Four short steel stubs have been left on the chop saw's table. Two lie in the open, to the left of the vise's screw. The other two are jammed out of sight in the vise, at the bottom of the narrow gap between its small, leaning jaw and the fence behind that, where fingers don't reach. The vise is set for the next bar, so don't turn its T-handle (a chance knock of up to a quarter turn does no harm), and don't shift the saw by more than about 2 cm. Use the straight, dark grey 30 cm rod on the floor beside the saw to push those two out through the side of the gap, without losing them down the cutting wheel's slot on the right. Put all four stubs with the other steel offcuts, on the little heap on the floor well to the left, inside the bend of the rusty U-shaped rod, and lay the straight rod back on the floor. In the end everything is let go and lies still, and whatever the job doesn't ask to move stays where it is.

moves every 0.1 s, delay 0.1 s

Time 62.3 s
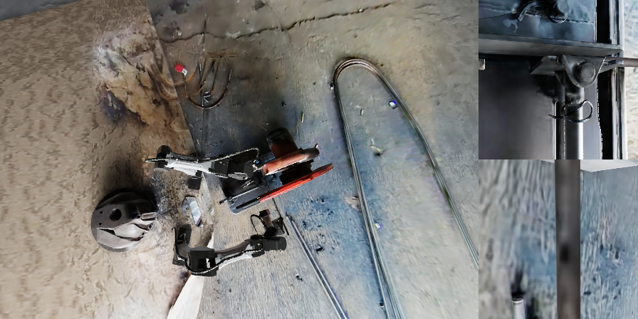C578 R560773227556560557557422526010 L518751279555583490537465414061

R516521456500499505491 L491530525523500508500
R516520454500499505491 L490530527524500508500
R514519451499500507491 L491526527523500507500
R510520452500500509491 L492522525521500505500
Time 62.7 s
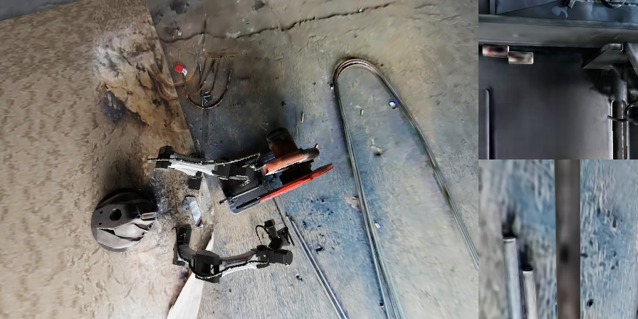C578 R567772213558560556557422525010 L515760284547588505538484409061

R490531461499505521491 L497512518515500503500
R471543470498510532491 L500505512510500501500
R457553476497515542491 L502500508507500499500
R451555478496518546491 L501499506505500499500
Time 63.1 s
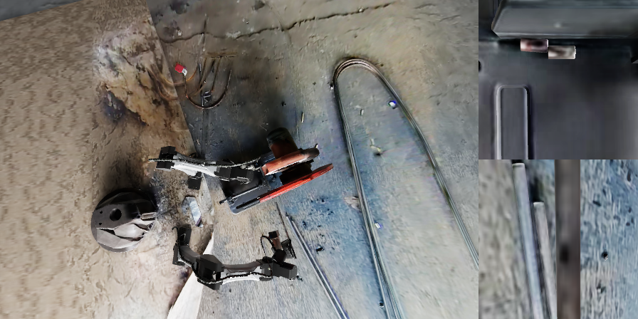C578 R568773200555567549567429522010 L513765288544589515539497408061

R451557477495520546491 L501499505504500499500
R450560477495520545491 L500500505503500500500
R458559483497515536491 L500500504
R467555488499510528491 L500500503
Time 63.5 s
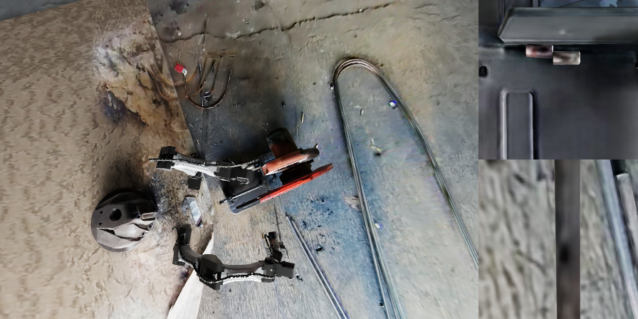C578 R558781195538585537589455511010 L514764289544588518538499408061

R476547493500505519491
R481543495501503515491
R483537496502502513491
R484534496502501512491
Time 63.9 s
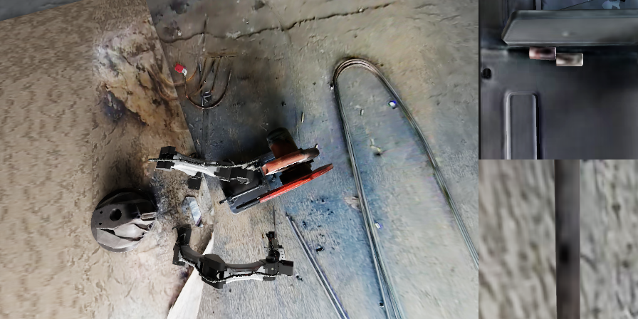C578 R555787193531589534593465507010 L514764289544588519538500408061

R484532497502501511491
R484530497502501511490
R484530497502500511490
R485528497502500510490
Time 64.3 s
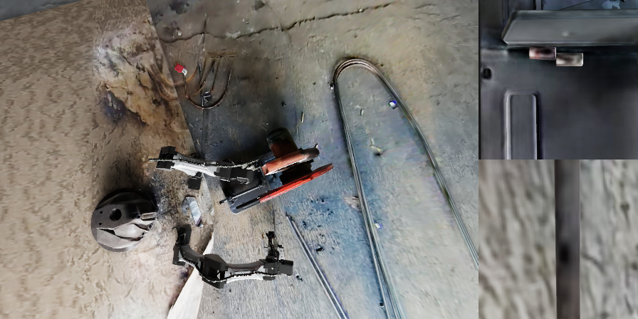C578 R555789193530589534594466506010 L514764289544588519538500408061

R486524499501500510490
R488516499501500507490
R492506499501500504490
R497500499
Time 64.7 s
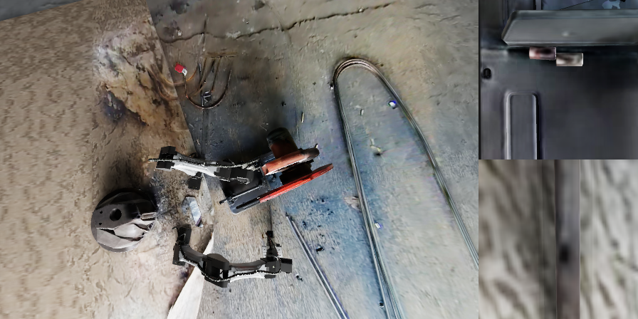C578 R552795193523591534596473506010 L514764289544588519538500408061

R499498500
R500498501
R500498502
R501498502
